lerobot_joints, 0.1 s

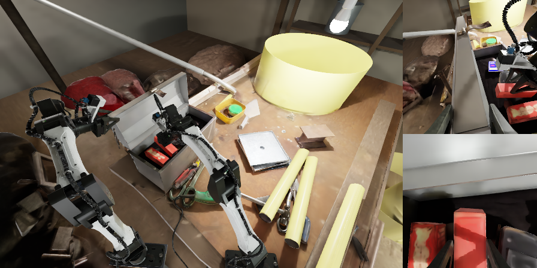R joints 40 135 141 -57 -13 -7, 433 187 219, 32 57 -76, 80 -59 -10, 38. L joints 41 101 111 -61 68 60, 397 352 386, 78 -55 -30, -61 -77 -19, 43. Camera -96 -25 846, 68 3 -74, 6 -100 1
{"right_j1.pos": 39.5, "right_j2.pos": 135.0, "right_j3.pos": 141.0, "right_j4.pos": -57.2, "right_j5.pos": -13.4, "right_j6.pos": -6.9, "right_grip.pos": 40, "left_j1.pos": 40.6, "left_j2.pos": 100.7, "left_j3.pos": 111.1, "left_j4.pos": -60.9, "left_j5.pos": 67.5, "left_j6.pos": 60.2, "left_grip.pos": 45}

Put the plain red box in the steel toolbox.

{"right_j1.pos": 39.7, "right_j2.pos": 136.6, "right_j3.pos": 142.5, "right_j4.pos": -56.4, "right_j5.pos": -15.1, "right_j6.pos": -8.5, "right_grip.pos": 26, "left_j1.pos": 40.6, "left_j2.pos": 100.7, "left_j3.pos": 111.1, "left_j4.pos": -60.9, "left_j5.pos": 67.5, "left_j6.pos": 60.2, "left_grip.pos": 21}
